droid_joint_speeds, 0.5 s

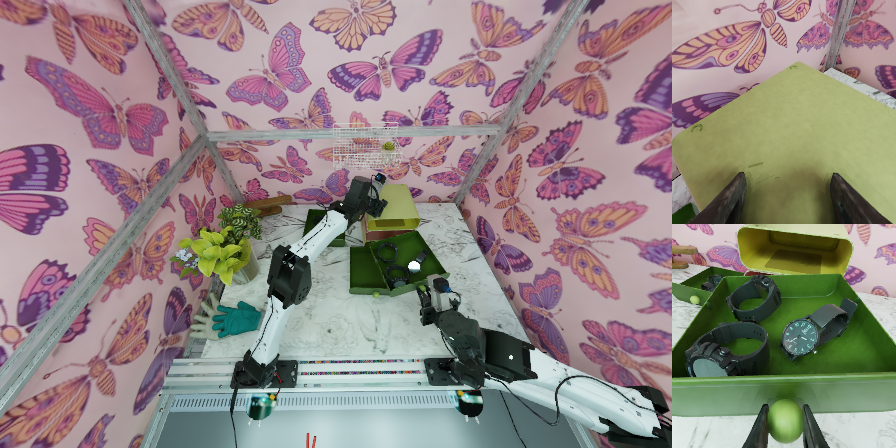R joints 63 24 23 -31 47 22, 194 -193 175, 91 18 -38, 22 -97 6, 23. L joints -35 132 126 -19 9 5, 531 -97 238, 64 -63 -43, -71 -71 0, 61. Camera -47 69 797, 64 0 -77, -1 -100 -2

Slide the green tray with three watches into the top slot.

[0.04, 0.11, 0.01, 0.02, -0.01, -0.02, 1.00, 0.00, 0.01, 0.01, -0.01, 0.00, 0.00, 0.36]
